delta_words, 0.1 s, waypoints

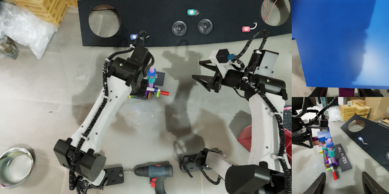R 191 532 274, -82 35 46, 49 2 87, 59. L -48 630 233, 0 99 16, 98 3 -19, 47. Camera 829, 0 95 31, 100 0 0

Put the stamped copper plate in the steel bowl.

R right 0 tipaway 0 open 1 L right 4 up 3 away 11 tipaway 1 cw 1 tipright 2 open 1
